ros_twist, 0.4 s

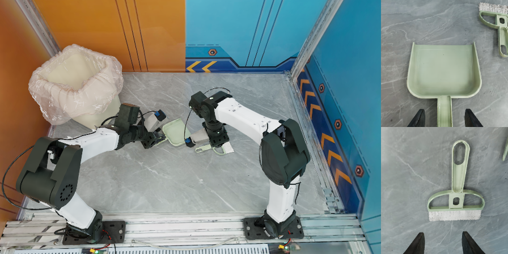R 303 -127 90, 6 -18 -98, 95 31 0, 41. L 349 93 73, 37 -63 -68, -86 -51 0, 42. Camera -110 1 851, 53 -3 -85, -3 -100 2

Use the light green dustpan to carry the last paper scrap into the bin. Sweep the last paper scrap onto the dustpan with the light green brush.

finished: true
